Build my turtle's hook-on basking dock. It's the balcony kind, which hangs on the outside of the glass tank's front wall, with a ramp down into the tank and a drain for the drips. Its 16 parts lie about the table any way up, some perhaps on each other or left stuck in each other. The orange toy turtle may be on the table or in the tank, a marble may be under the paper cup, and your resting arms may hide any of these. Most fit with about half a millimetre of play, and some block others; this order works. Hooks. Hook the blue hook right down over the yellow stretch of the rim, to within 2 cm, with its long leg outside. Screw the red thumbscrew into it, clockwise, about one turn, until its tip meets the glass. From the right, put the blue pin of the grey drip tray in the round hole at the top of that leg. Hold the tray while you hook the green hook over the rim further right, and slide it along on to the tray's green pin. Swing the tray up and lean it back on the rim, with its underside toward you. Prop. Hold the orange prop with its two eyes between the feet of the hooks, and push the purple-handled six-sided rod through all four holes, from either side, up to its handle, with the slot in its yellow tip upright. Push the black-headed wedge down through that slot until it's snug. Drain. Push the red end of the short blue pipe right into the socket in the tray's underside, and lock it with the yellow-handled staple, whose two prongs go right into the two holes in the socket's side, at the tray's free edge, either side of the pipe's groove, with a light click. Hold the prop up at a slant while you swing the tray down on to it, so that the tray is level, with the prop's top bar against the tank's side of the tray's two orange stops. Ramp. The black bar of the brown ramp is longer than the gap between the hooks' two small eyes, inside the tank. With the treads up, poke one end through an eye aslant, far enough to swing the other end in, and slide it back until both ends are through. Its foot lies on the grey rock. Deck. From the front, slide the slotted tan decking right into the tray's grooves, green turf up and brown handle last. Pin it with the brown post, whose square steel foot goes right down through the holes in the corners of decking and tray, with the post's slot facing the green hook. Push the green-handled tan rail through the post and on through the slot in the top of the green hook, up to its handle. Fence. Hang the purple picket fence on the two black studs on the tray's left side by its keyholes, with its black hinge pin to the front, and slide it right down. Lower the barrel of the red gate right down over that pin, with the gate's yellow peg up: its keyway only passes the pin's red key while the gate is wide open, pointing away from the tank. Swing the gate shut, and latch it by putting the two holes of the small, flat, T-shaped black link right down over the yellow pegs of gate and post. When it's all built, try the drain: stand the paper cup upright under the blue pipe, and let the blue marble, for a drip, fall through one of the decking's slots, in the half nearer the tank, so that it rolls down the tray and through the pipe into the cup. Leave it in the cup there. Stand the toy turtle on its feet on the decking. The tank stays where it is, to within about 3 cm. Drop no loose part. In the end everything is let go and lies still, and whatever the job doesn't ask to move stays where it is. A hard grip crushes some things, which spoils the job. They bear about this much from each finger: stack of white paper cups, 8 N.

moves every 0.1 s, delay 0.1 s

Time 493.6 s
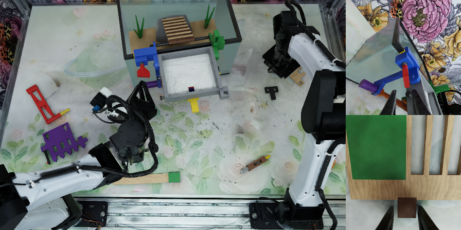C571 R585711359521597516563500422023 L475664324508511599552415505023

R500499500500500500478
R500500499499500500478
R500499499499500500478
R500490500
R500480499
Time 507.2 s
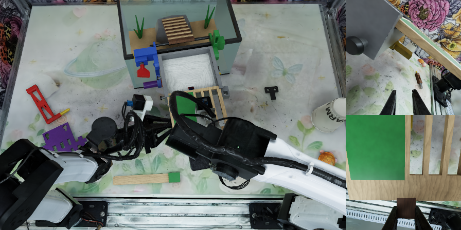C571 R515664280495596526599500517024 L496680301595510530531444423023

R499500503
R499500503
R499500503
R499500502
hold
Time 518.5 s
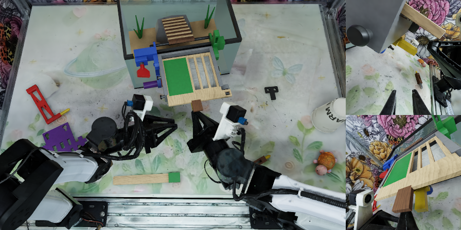C571 R508664305458514590575561525000 L496680301595510530531444423024

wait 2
R504500495
R506500490
R508499488
R509502487
R509508488498500497500
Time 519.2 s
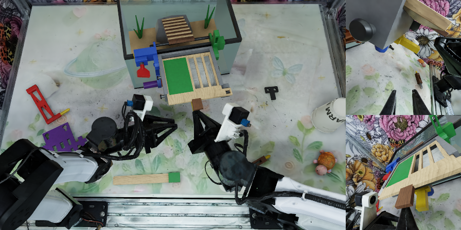C571 R509660304459511590574563526000 L496680301595510530531444423024

R509513488497500496500
R509517488496500494500
R508521487496499493500
R507524490495499492500
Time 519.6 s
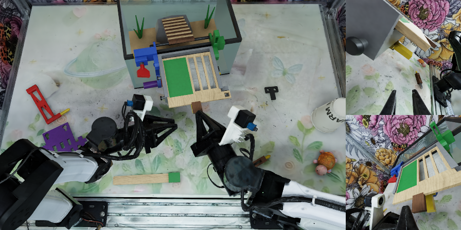C571 R511657301459508591572564527000 L496680301595510530531444423024

R506526492495499492500
R505527494495499492500
R504526494496499493500
R503525494496499493500
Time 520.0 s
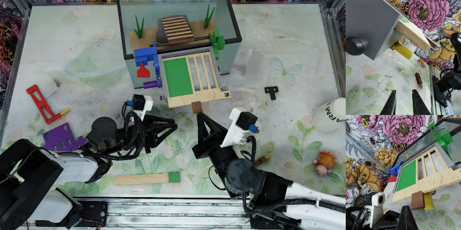C571 R511657301460509591573564526000 L496680301595510530531444423024

R503524494496499493500
R502519496496499494500
R502512498498499496500
R501507499
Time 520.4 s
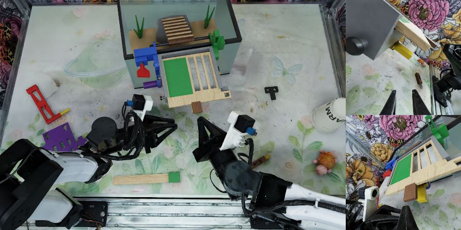C571 R512662299460514590576560524000 L496680301595510530531444423024

R500503499
hold
R499498500
hold
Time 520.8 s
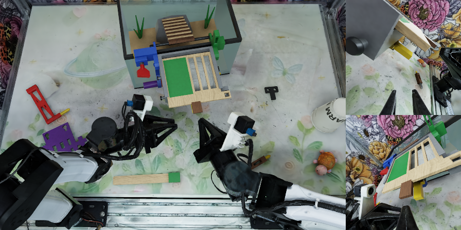C571 R512663299459515590576560524000 L496680301595510530531444423024

R499498500
hold
hold
hold
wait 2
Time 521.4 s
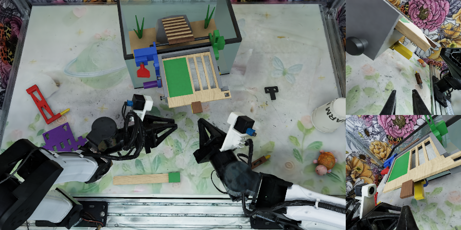C571 R512663299459515590576560525000 L496680301595510530531444423024

hold
R510506498495502495515
R520513496490504489515
R527519494485506485527
R530523494481507483516
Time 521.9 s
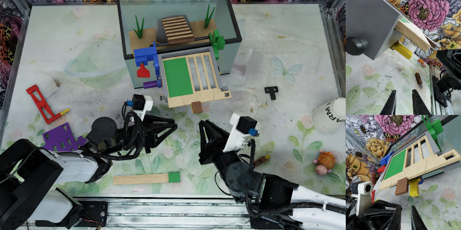C571 R516664297461522589579558521022 L496680301595510530531444423024

R532530494478508482523
R535534493476509481516
R536534492475509483524
R536532491474509486516
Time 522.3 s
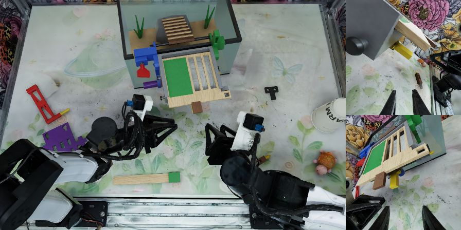C571 R524670296472545585587548504053 L496680301595510530531444423024

R535530490474509488510
R533529489473509490500
R531527488473509492500
R530525487473510493500
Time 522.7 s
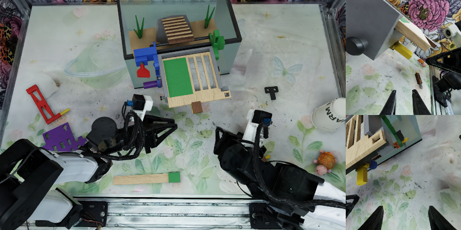C571 R534678294484567573590540484062 L496680301595510530531444423024

R528523487473510495500
R527522486474510497500
R526521486474510499500
R524519485474510500500
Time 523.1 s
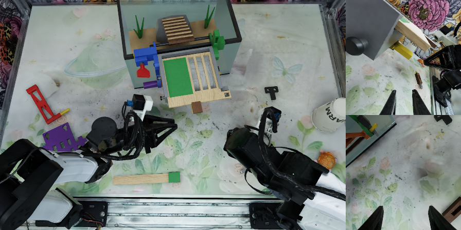C571 R542684292493583556588532464062 L496680301595510530531444423024

R522518486475511502500
R520516486475511503500
R520516486476511504500
R519515486476510504500
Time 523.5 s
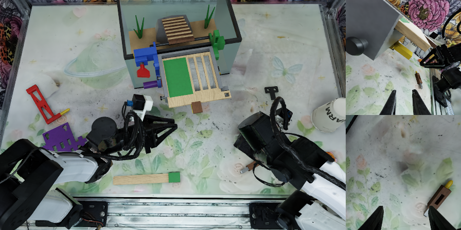C571 R550689290496593536579524444062 L496680301595510530531444423024

R518514485476510505500
R517513485477510506500
R516512486477510507500
R516511486478510508500
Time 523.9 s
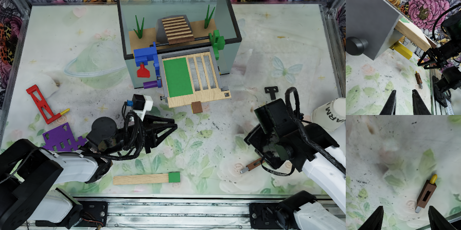C571 R556694288493598516567517428062 L496680301595510530531444423024

R509506488484505506500
R507505488486504506500
R506504488487504506500
R509505489486506506500
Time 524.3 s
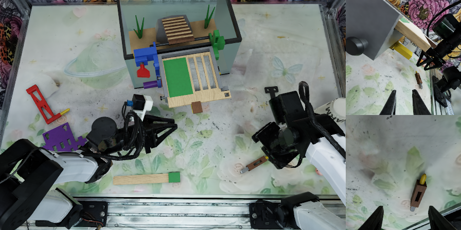C571 R560697286487599504559512420062 L496680301595510530531444423024

R507503490488504504500
R504502491490502504500
R504501491490502504500
R506502491489504504500
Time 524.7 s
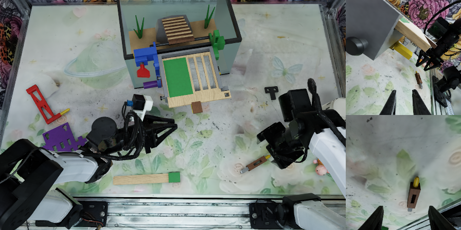C571 R562699285482598498553508416062 L496680301595510530531444423024

R507503490489504504500
R506502490489504504500
R504500490491502503500
R501499491493500502500
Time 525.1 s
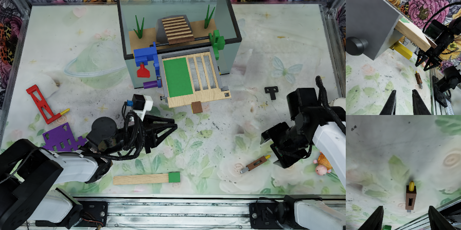C571 R565700285478597493548504412062 L496680301595510530531444423024

R499498492494499501500
R500498492494499501500
R500498492495499501500
R500498492495499501500
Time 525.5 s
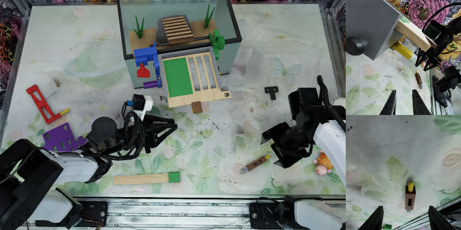C571 R565700285477597492548504412062 L496680301595510530531444423024

R500498493495499500500
R500498494496499500500
R500499496
R500500497
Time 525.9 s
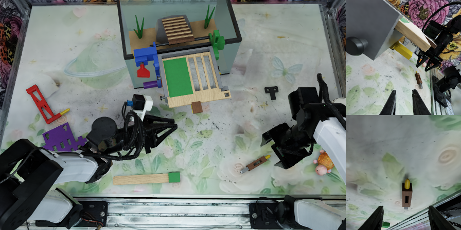C571 R564699283477597488549501413062 L496680301595510530531444423024

hold
hold
hold
R497510499501500500484
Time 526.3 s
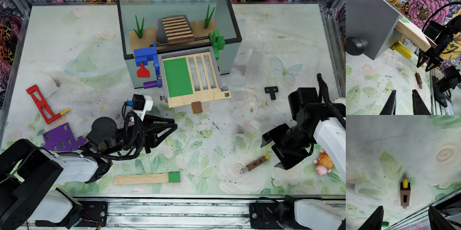C571 R564699283477596487549500413062 L496680301595510530531444423024

R495518498500500500484
R493524497500501500491
R494519498
R495516501
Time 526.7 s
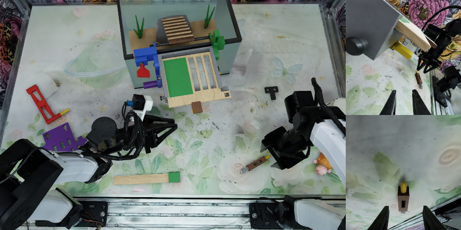C571 R563704281477596485550499413047 L496680301595510530531444423024

R495515502
R495516500
R495515499
R497512500
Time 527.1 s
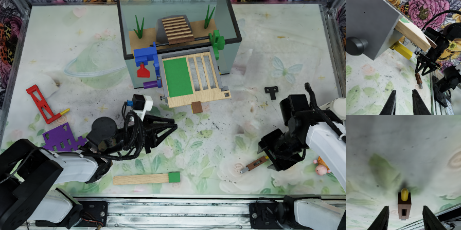C571 R562707281477596487550500413047 L496680301595510530531444423024

R497511501
R497512500
R496513499
R497511498
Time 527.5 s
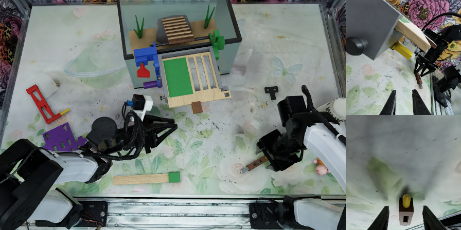C571 R562710281477597487550500413047 L496680301595510530531444423024

R497508499
R498506500
R498506499
R499505498
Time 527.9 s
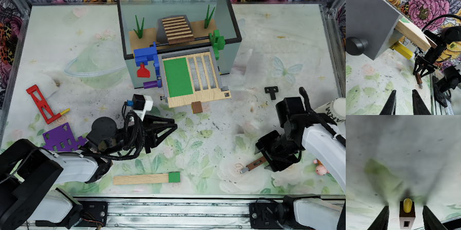C571 R561710281477597488550501413047 L496680301595510530531444423024

R499505498
R499504498
R499502500
hold
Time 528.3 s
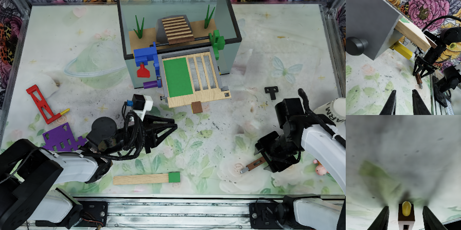C571 R561711281477597487548500412047 L496680301595510530531444423024

hold
R499501500500499501460
R500501500500499501460
R500500500500499501474
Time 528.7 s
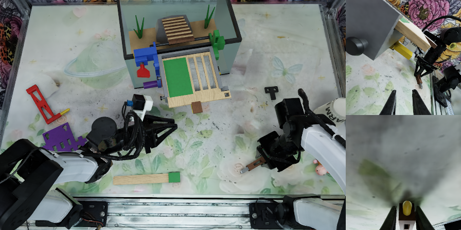C571 R561711281476596487548500412018 L496680301595510530531444423024

R501500500500499500483
R501500500500499500483
R501500500500499500483
R501491500
R501481500
R501466500
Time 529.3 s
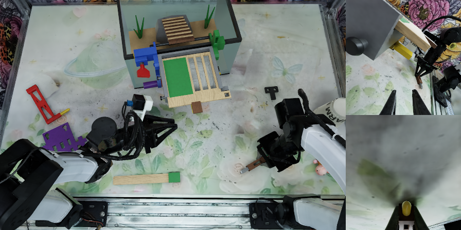C571 R561711280476596486548499412018 L496680301595510530531444423024

R501452501
R501461499
R502476494
R502490489496499500490
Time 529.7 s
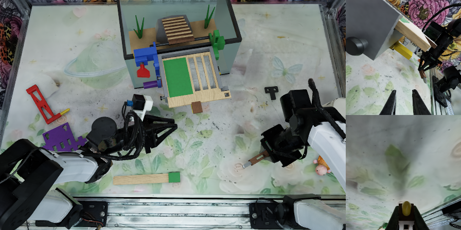C571 R561701283476597490548503412018 L496680301595510530531444423024

R502493492
R501493496
R501494498
R501494500
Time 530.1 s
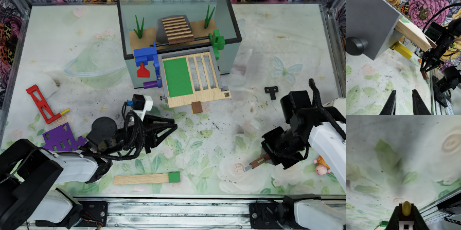C571 R561700280476596486548499412018 L496680301595510530531444423024

R501495502
R500496502
R500498501
hold
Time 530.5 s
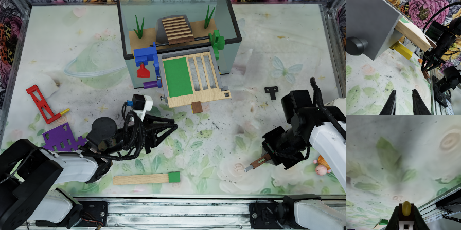C571 R561699280476596487549500413018 L496680301595510530531444423024

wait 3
R498494504504497498490 L510491492501502498500
R496488507507493496490 L519482485502504496500
R495484508509491494490 L526475479503506494500
R495483508509489493490 L529471480502506493500
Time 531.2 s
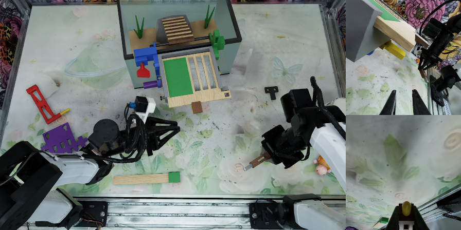C571 R559696282477597492554505416018 L501676296596507526525445421024

R497484507509490492490 L528471482501505492500
R498485507509490491490 L528472483501505492500
R498481509512488490490 L518480490500503494500
R497478511514487489490 L509487498500500496500
